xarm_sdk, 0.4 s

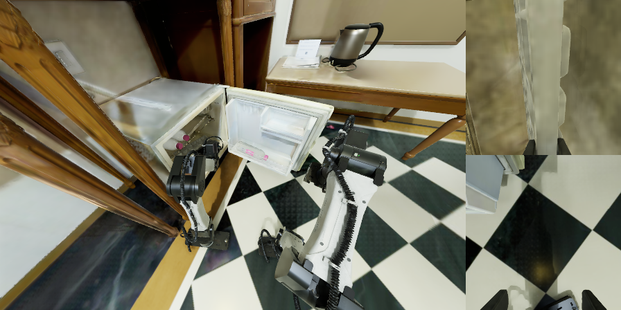R 187 -261 280, 37 -18 -91, -44 -90 0, 56. L 434 314 135, 58 75 -32, -23 -23 -95, 16. Camera -91 -4 722, 65 12 -75, 12 -99 -6
right.set_servo_cartesian([186.9, -261.1, 279.8, 179.8, -24.1, -26.3])
right.set_gripper_position(503)
left.set_servo_cartesian([433.5, 313.9, 134.8, -108.9, 2.2, -38.3])
left.set_gripper_position(142)

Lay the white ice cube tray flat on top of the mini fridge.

right.set_servo_cartesian([187.0, -261.0, 279.8, 179.8, -24.3, -26.2])
right.set_gripper_position(498)
left.set_servo_cartesian([391.7, 266.5, 178.0, -106.3, -1.1, -45.0])
left.set_gripper_position(0)
